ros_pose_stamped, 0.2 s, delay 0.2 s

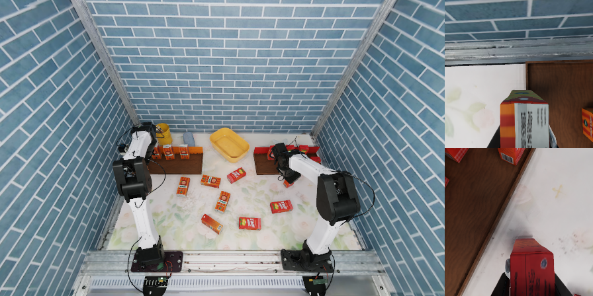R 367 -308 85, 21 -45 -87, -87 -49 4, 37. L 422 463 119, -4 49 -87, 100 -1 -5, 29. Camera -116 51 890, 64 -1 -77, 0 -100 1
right_pose: {position: {x: 0.3670, y: -0.3075, z: 0.0851}, orientation: {x: 0.835, y: -0.485, z: 0.212, w: 0.147}}
right_gripper: {position: 0.0367}
left_pose: {position: {x: 0.4215, y: 0.4632, z: 0.1188}, orientation: {x: -0.690, y: -0.677, z: -0.164, w: 0.197}}
left_gripper: {position: 0.0285}

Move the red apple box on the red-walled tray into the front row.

right_pose: {position: {x: 0.3667, y: -0.3076, z: 0.0851}, orientation: {x: 0.835, y: -0.485, z: 0.212, w: 0.147}}
right_gripper: {position: 0.0210}
left_pose: {position: {x: 0.4215, y: 0.4632, z: 0.1185}, orientation: {x: -0.690, y: -0.677, z: -0.164, w: 0.197}}
left_gripper: {position: 0.0239}
